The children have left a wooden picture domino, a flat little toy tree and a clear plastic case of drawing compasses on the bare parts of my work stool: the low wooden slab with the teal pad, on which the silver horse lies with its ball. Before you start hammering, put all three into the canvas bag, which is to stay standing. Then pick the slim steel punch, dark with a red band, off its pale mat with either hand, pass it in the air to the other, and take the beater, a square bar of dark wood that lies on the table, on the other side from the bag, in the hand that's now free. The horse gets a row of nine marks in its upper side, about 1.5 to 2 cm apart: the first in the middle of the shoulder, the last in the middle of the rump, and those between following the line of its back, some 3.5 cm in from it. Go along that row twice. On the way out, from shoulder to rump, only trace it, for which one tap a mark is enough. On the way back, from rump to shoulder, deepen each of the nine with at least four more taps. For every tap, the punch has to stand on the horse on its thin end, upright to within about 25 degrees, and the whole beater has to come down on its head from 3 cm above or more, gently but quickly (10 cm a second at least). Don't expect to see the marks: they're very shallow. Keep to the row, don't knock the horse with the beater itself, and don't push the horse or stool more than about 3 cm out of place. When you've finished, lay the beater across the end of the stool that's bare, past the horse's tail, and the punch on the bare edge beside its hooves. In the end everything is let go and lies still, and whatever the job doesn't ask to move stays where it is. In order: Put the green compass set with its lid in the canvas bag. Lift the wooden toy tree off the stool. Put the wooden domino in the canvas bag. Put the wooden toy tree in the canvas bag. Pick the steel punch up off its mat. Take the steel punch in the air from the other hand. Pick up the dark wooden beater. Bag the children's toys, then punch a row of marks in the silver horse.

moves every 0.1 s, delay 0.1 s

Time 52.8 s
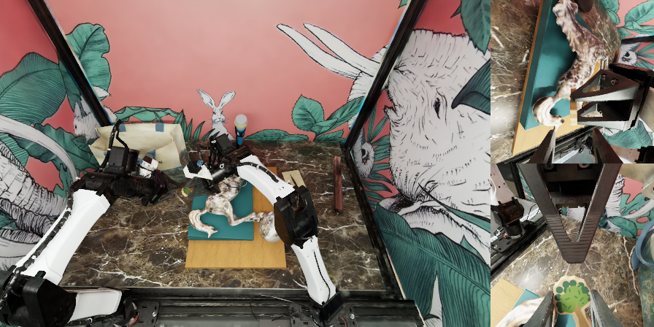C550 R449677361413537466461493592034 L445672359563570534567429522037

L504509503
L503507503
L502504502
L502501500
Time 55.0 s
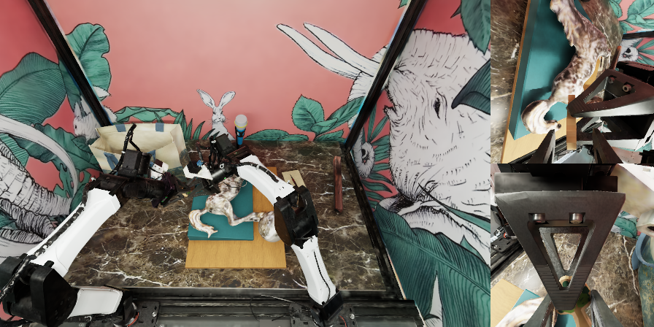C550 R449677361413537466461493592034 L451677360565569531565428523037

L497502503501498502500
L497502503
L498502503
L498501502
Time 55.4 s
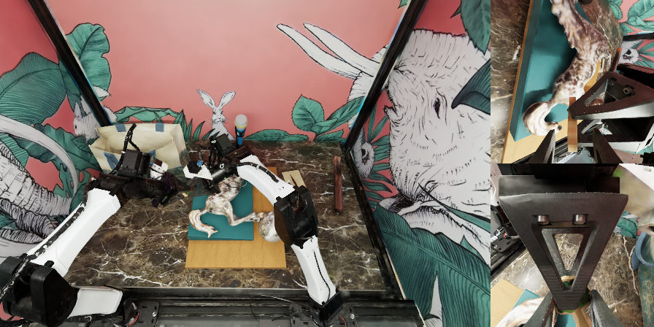C550 R449677361413537466461493592034 L451678360565569532566428523037

hold
hold
hold
hold
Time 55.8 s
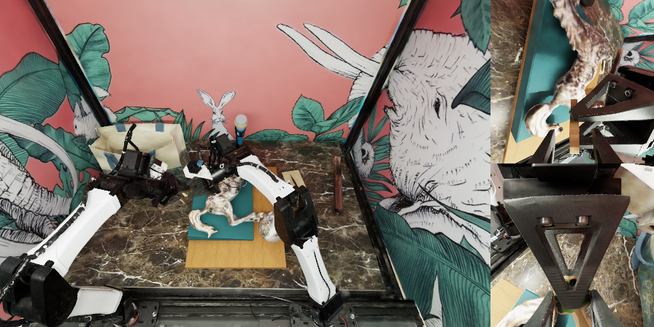C550 R449677361413537466461493592034 L450678361564570533566429523037

L500500500500500500464
L500500499500500500464
L500500499500500500484
L501500499500500500494
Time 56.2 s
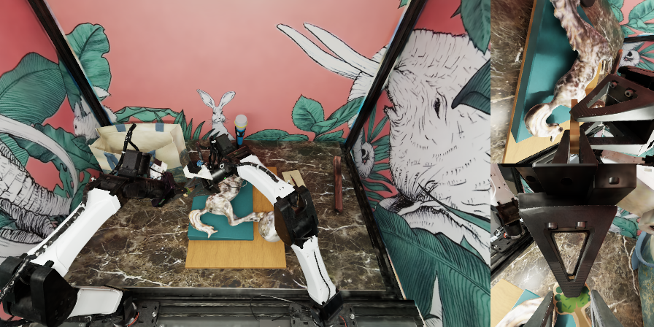C550 R449677361413537466461493592034 L450678361563570533566429523007

L501500499500500500494
L501500500500500500494
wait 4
R500500500500500499514
R500500500500500499512
R500500500500500500511
R500502500
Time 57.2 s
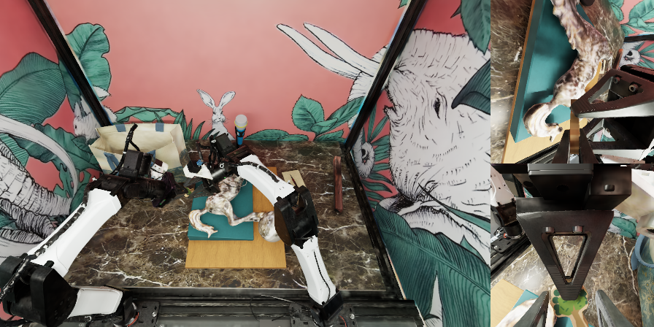C550 R449676361413537466461492592046 L451678360564570533566429523007

R501504500 L497499501
R501504500 L497499501
R501504500 L498500501
R501504500
R507501502
R513497505
R525493512499502498500 L496495497
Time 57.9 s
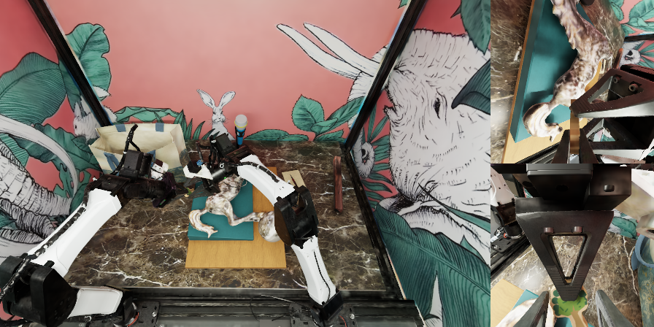C550 R449677360414537466461493592046 L451678360564570533566429523007

R534488519498504496500 L492491495
R536487522498505497500 L490489494
R537493523496508493500 L482477497501497499494
R535501520493511489500 L476466501502495499494
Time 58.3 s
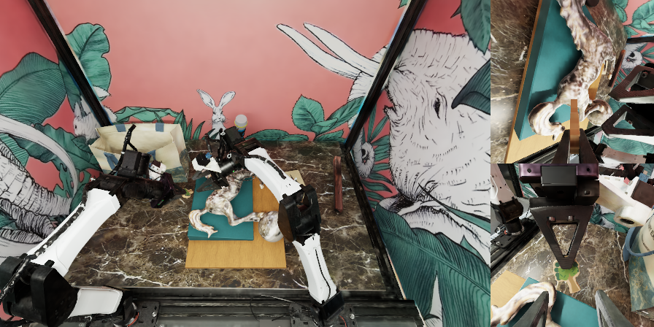C550 R458673366413539470464493593046 L449679360562571532567430526007

R529504517493511489500 L477461503503494499494
R527505518493512488500 L478463510503491499494
R528504520493514488500 L478469515501488499494
R529501521494515488500 L477473520499486499494
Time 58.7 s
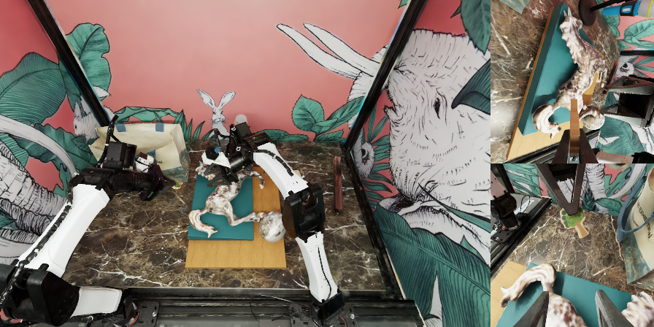C550 R466674371414546476473501596046 L441669364560570540564429530007

R530502521493516487500 L474477527498483499494
R531500521494517487500 L473481530497481499494
R530497519495516488500 L474483529497481499494
R531498519495516488500 L473481530498479499494
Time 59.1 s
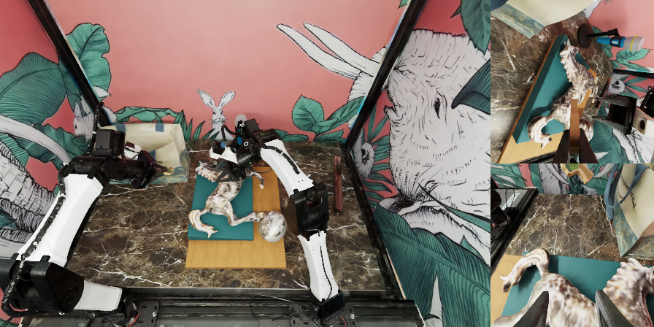C550 R473677377417554485488510599046 L434663373554569548557428539007

R533496519495517488500 L472480531498479499494
R532495518496516489500 L473482530499479499494
R533497518495517489500 L471483531498479499494
R535498517495518489500 L471485532498478499494
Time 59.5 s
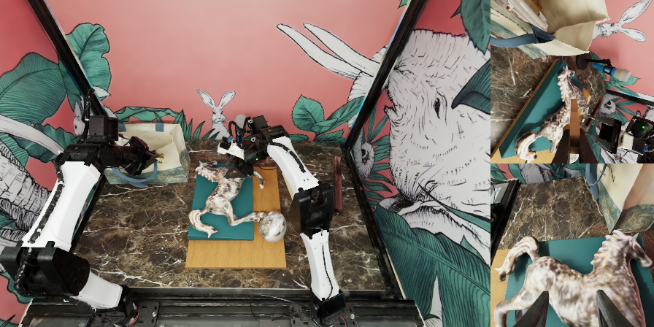C550 R482678383422563493503515599046 L427657383544569557548428550007

R533497516496517490500 L471485531499479499494
R535498516496517489500 L470487531499478499494
R537497515496518489500 L469489531498478499494
R534495514497517490500 L470489530499479499494
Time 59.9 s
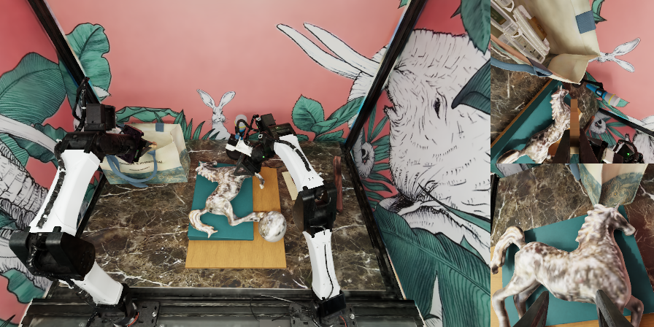C550 R490681387429570500520520596046 L420654394534569564537428558007

R537496515497518489500 L469492531499478499494
R539496515497518489500 L467495530498477499494
R537494514498517490500 L470496528499479499494
R540498514497518490500 L468499529499478499494
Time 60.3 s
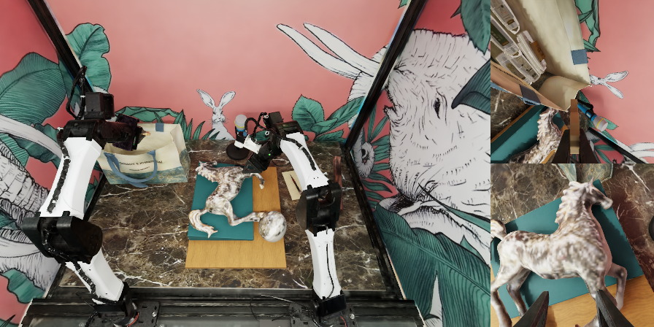C550 R500683391437577507537522590046 L412651405522568570525427564007

R542501514497519489500 L467503529498477499494
R538501513497517490500 L469502528499478500494
R539503513497517490500 L469509528498478500494
R539505513497517490500 L468516526497478499494
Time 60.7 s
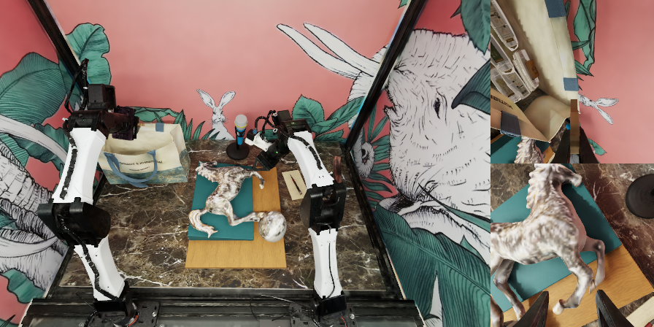C550 R510685395446583513552521583046 L405652416509568573512427567007

R539508513496517489500 L468518527497479499494
R541514514496518489500 L474528522495483500494
R541520515495518489500 L481537517492488500494
R540524514495518489500 L487540512491492500494
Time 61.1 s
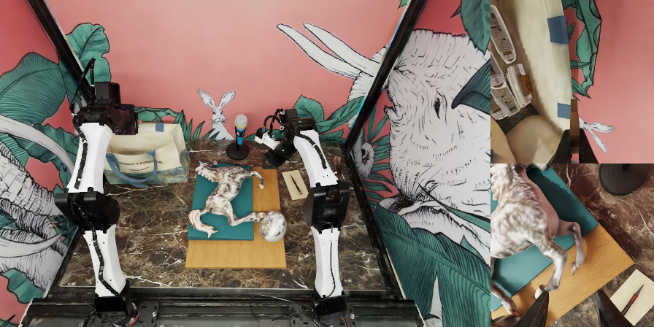C550 R520687398457588518566518573046 L398658425498570571500428570007

R540530515494518489500 L490537512492494500494
R541535515494518489500 L491535510493495501494
R539534514495517489500 L492530509494496501494
R540535513495518489500 L493527507495497501494
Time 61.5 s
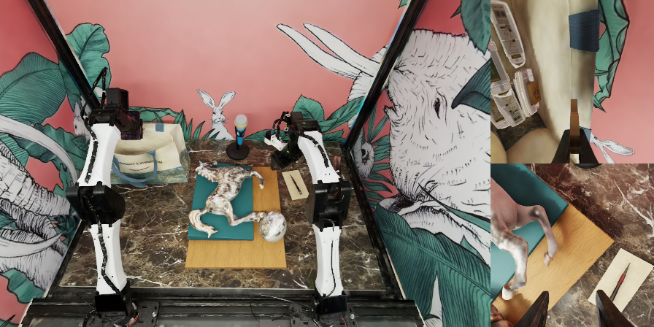C550 R531695401468593518578515561046 L397671430496576565497435576007

R540535514496518489500 L493526507495497501494
R541535514496518489500 L494526506495497501494
R541538513497518489500 L496528505494499501494
R542539511497518489500 L499529503493502501494
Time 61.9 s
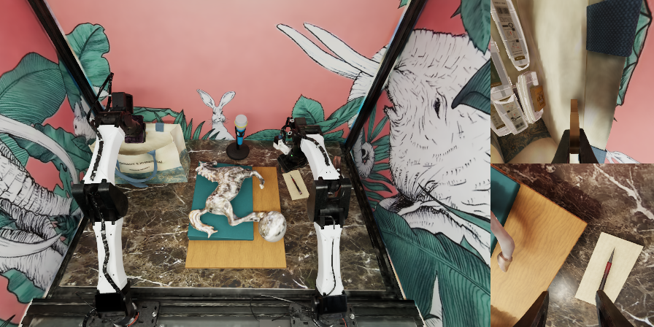C550 R540705404480596517587510548046 L396679432496579561497438579007

R539537510497517490500 L501527501493503501494
R534531510499515491500 L508529502493508500494
R530527509499513492500 L515531501492513500494
R522517506500509494500 L519534501492516500494
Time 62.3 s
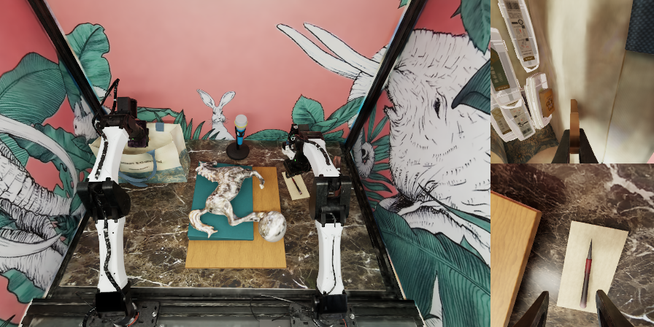C550 R550715405490598515594504535046 L397687432497583556499444583007

R515510505500506496500 L519534500492516500494
R511505503500504497500 L515528499493513500494
R510504502500503498500 L514526499494511500494
R510504502500503498500 L513525499494509500494
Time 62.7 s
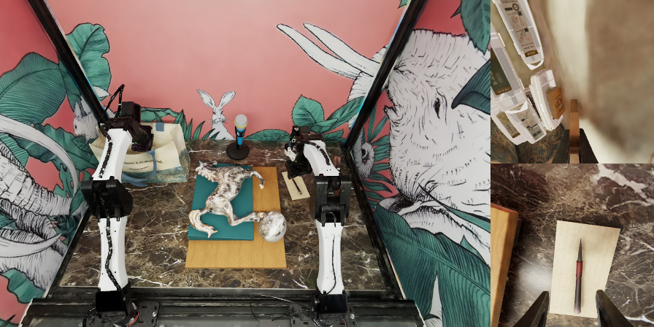C550 R552717406493598516595502531046 L400695432504586551508449585007

R509504501500503498500 L513521498495507500494
R508504501499503498500 L513518498495506500494
R506504500 L512516498496505500494
R503503499 L510515498496505500494
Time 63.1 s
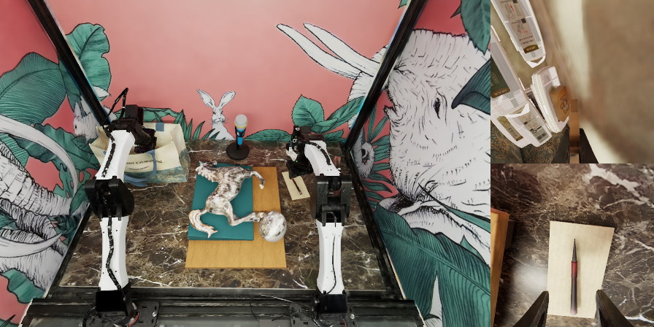C550 R554718407495599516596501529046 L402699432507587548512451586007

L509515497495504500494
R500495500 L508517497495504499494
R499495500 L509517497495504499494
R499495501 L508514495495503500494
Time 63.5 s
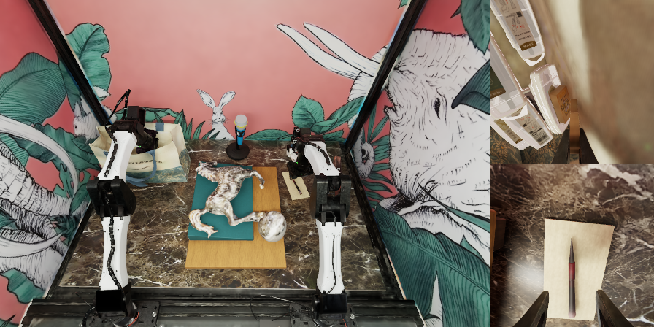C550 R554720406495599515596500528046 L403702433509588547514452587007

R499495501 L507510495496503500494
R499495502 L507508496497503500494
R500496501 L506508496497503500494
R499496501 L506508496497502500494
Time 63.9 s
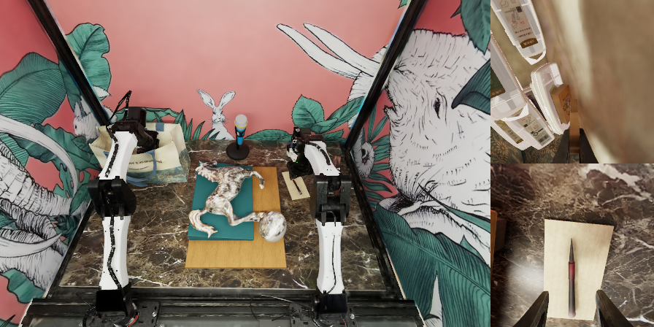C550 R554719407495599515596500528046 L404703432510588546514453587007

R499497501 L505507496497502501494
R499497501 L505507496497502501494
R500498501 L503506496497501501494
R499499500 L501506497
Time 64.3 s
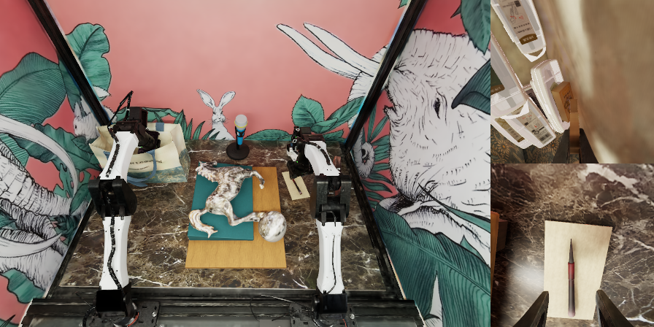C550 R554719407495599516596500528046 L405703432510589545516454587007

L499504499
hold
L498497501
L498495501
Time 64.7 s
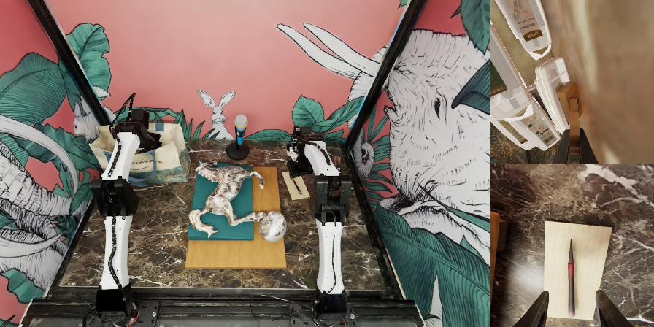C550 R554719407495599516596500528046 L406706431510590542516457589007

L498495501
L498495501
L498495501
L499495501
L499495501
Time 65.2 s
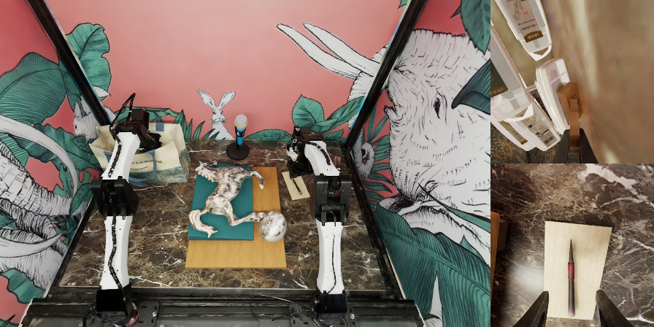C550 R554719407495599516596500528046 L406706431510590542516457589007

L499495501
R500505499500500500487 L500495501502500499514
R500510500500500500487 L500495501502500499511
R500515500500500500493 L500495500501500499508
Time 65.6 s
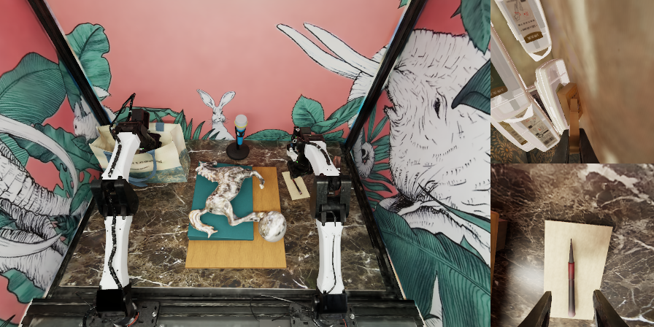C550 R554720406495599515596500528037 L406707431510590542516457589014

R500514504 L500491501
R500514505 L500489501
R499513506 L501493500
R500513504 L501498498
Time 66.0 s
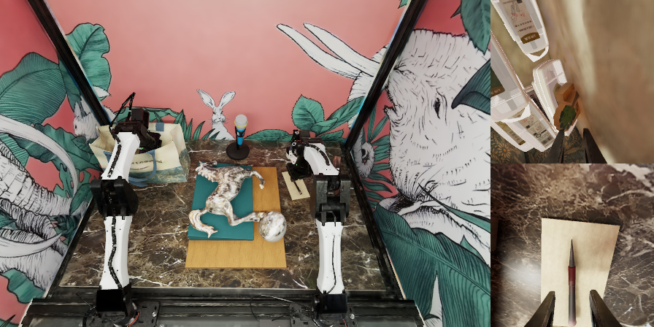C550 R554723406495599515596500528033 L406705432510590543516456588018

R500514504 L501498498
R500516503
R499517503
R499518502
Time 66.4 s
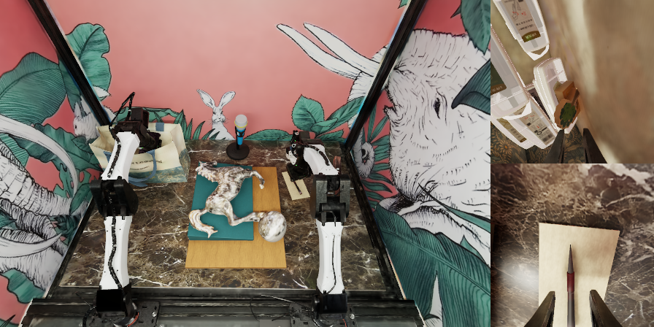C550 R554724407495599517596500528033 L406705431510590543516456588018

R500516501
R500515500
R500515499
R500515498
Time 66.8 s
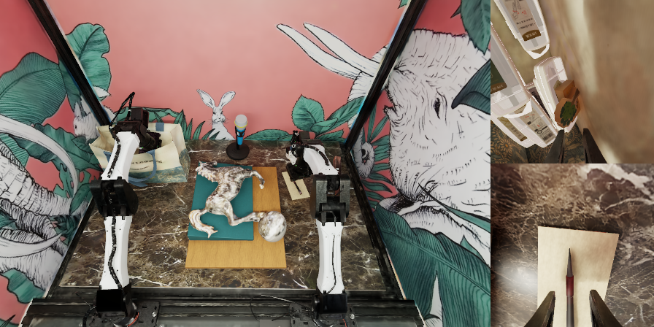C550 R554725408495598518596499528033 L406705431511590543516456588018

R500515498
R500515498
R500512499
R500507499
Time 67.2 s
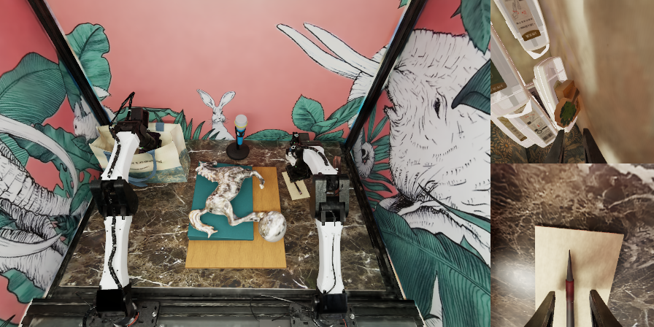C550 R554728408495599516596500528033 L406705431511590543516456588018

hold
hold
hold
hold
R500499500500500500468 L500498502502500501507
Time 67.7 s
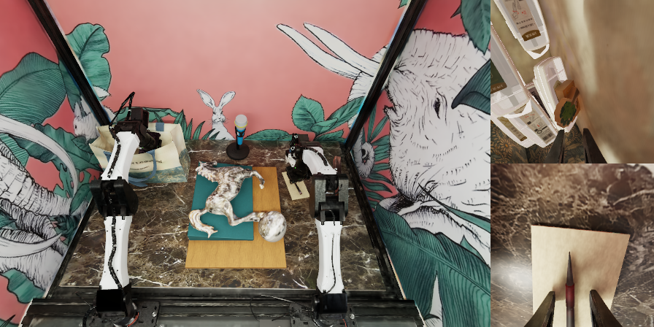C550 R554729407495599515596500528033 L406704431511590543516456588018

R500499500500500500468 L499494503503500501507
R500499500500500500486 L496484503505500501500
R500499500500500500494 L493472503507499502500
R500499500500499500494 L490462500508498503500
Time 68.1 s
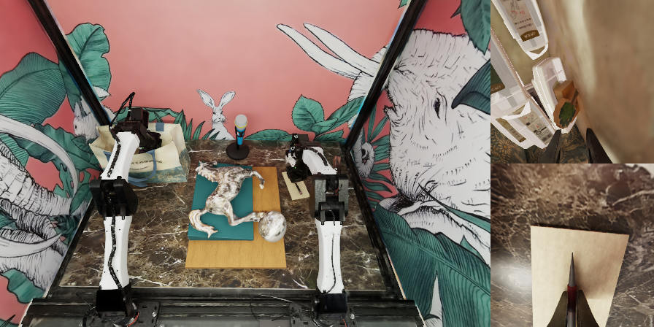C550 R554729408496599516596500528008 L406704432511589544516455588024

R500499500500500500494 L487456498509496504500
L482454499510493504500
L479456500511490504500
L477460501510487502500
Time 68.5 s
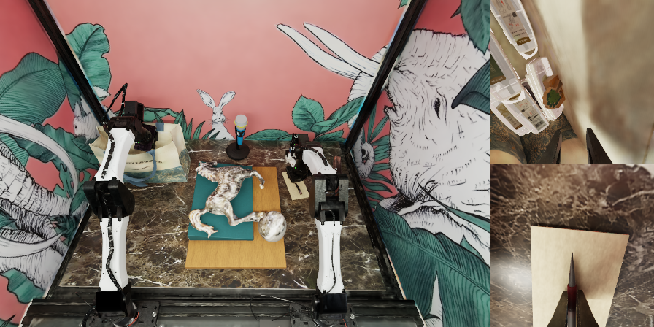C550 R554729408496599516596500528008 L405691432508585552516447583024

L477463500509485500500
L483461497509488499500
L487456493510492500500
L491462492508495501500
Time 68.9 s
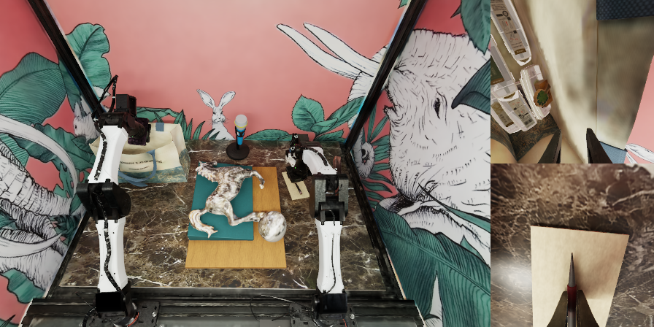C550 R554729408496599516596500528008 L401680432503580560508440580024

L492463492508496501500
L493471494507496501500
L493479495505496501500
L493482495504497501500
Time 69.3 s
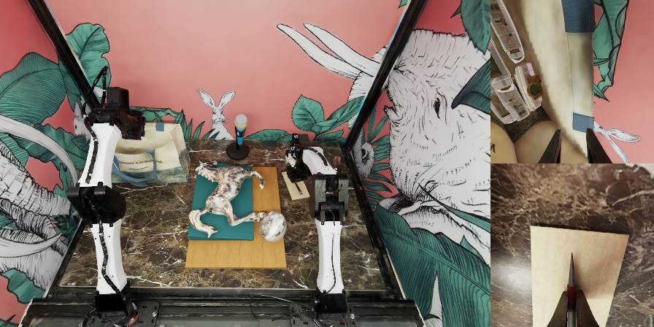C550 R554729408496599516596500528008 L400668429502575566506434575024

L493483497504497501500
L493485497504497501500
L494485497504497501500
L493484496504497501500
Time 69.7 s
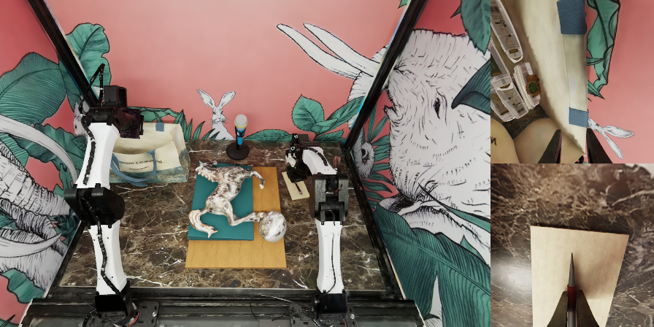C550 R554729408496599516596500528008 L400665428502574567506433574024

L493485496504497501500
L494489497503497501500
L494491498502497501500
L493494499502497501500
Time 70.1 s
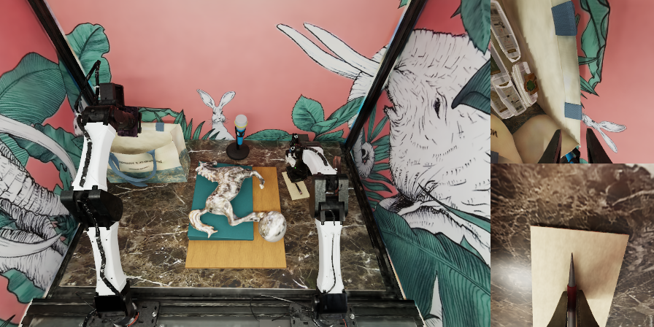C550 R554729408496599516596500528008 L400661426502572569506431572024

L494495500502497501500
L494496500502497501500
L494497500502497501500
L494497501
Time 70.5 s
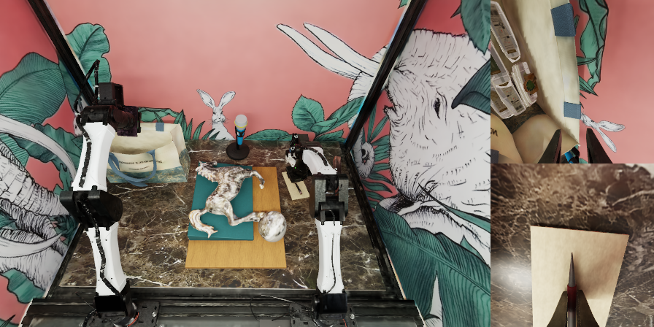C550 R554729408496599516596500528008 L400660426501572569506431572024

L494496502
L495496502
L496497501
L497499500
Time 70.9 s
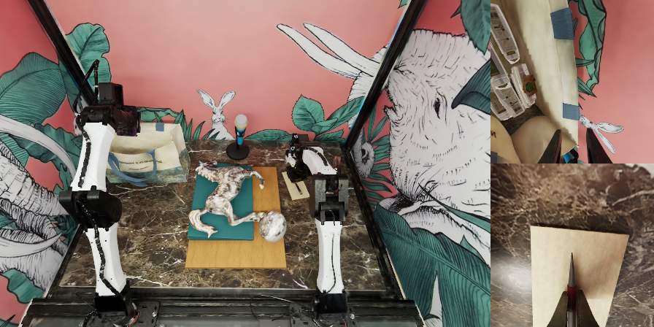C550 R554729408496599516596500528008 L399659426500571570505430571024

L498499500
hold
hold
hold
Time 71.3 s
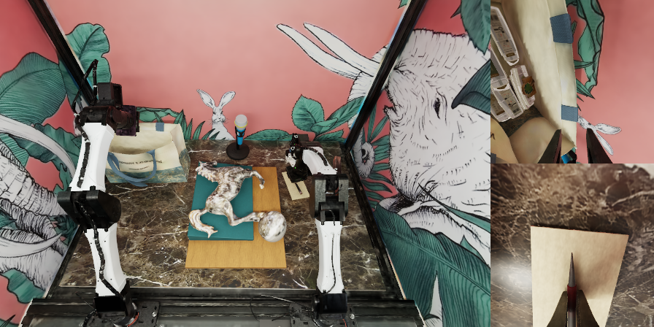C550 R554729408496599516596500528008 L399659426499570571505429570024

hold
R500496500 L502499500500502501520
R500491500 L504498499501503502520
R500477499 L510494496504507504511
R499465497499500501494 L515491494507510507500
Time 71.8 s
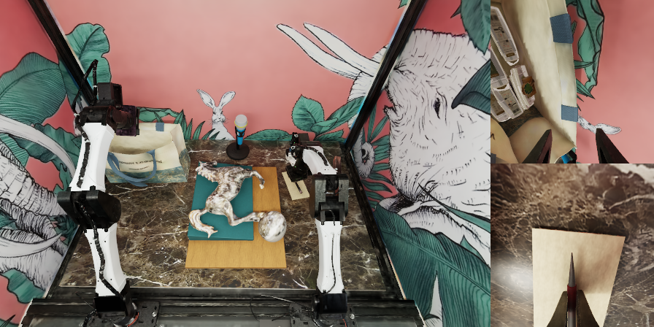C550 R554727408496599517596500528008 L399659426499570571505429570043

R499466496 L515487495509510507500
R492466486496504504494 L517480498513511508500
R484471475492508507494 L521481500515513509500
R480472469490510509494 L524487499513514510500
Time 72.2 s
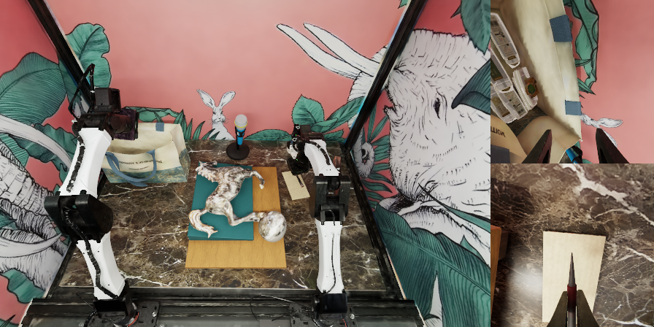C550 R554718409495598517597500526008 L400658422499566575513426566043

R473463469491513511494 L526486497515515511500
R468456469493514513494 L527484495517516512500
R470457472495513512494 L525485495516515510500
R469457471494513512494 L527483495517516511500
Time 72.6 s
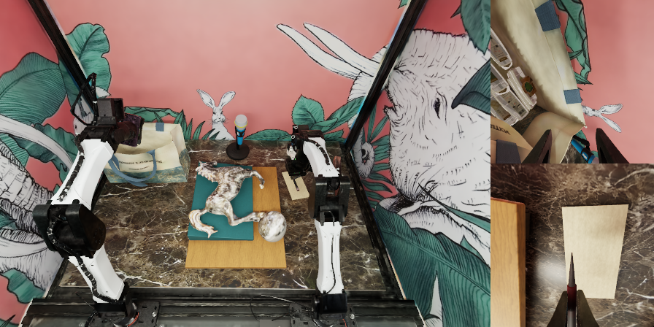C550 R548713401489599507599510514008 L405657417502559581526422556043

R468461468492515513494 L528482495519516511500
R472469471492513512494 L526488494516515510500
R470467469492514513494 L528488492517515510500
R468465467491515513494 L528485492519516511500
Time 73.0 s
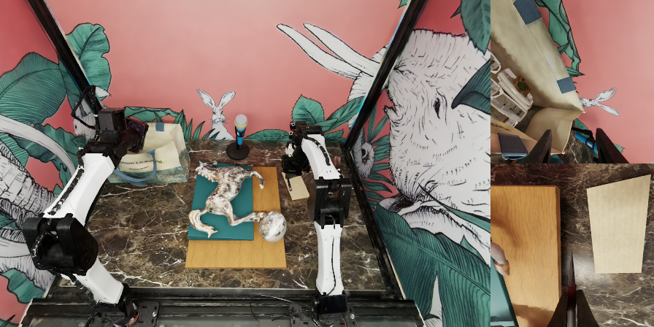C550 R541704395480598504598520500008 L410655413507548587538418542043

R472469469491513512494 L527488492517515510500
R470468468490513512494 L529487490518516511500
R468468466489514513494 L530486489519516511500
R473472469490512512494 L527489489516514510500
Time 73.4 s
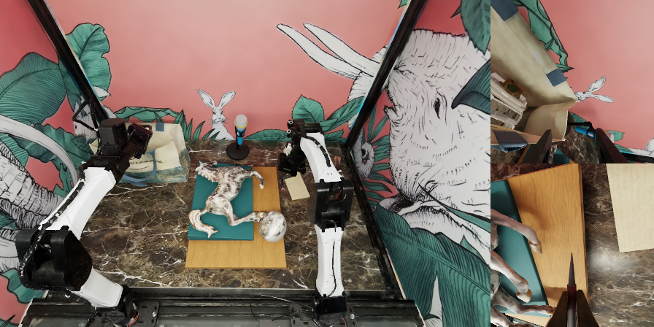C550 R534697389471596501595529485008 L415654409513537592549417527043

R470469467489513513494 L529488488518515511500
R468467467489514514494 L530488486520516512500
R472472470490512512494 L527492487517514510500
R469471469488513512494 L529491484518515511500
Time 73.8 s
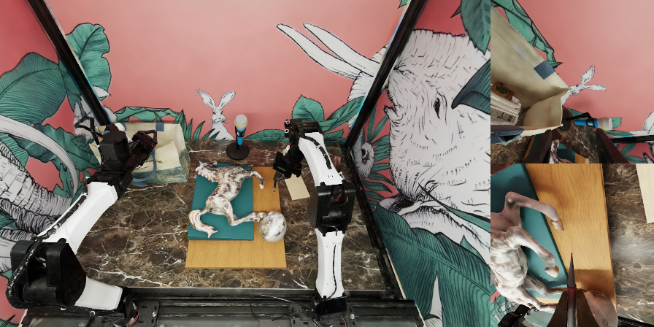C550 R526691382461592497588536470008 L420654403520526594558419510043

R466470469487514513494 L531489482520516512500
R472476473489511512494 L528491484517514510500
R468476471487511513494 L530491482519516511500
R464475471485512514494 L531491480521517512500
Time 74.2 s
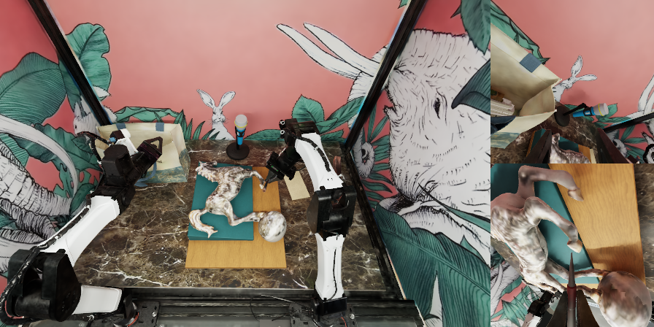C550 R518685376452588493580541456008 L426655398528516595565424494043

R470479476487510511494 L527494482517514510500
R466479475485510512494 L530493479519515511500
R464478474484511513494 L531491476521516512500
R460476471481513515494 L535495469524518514500
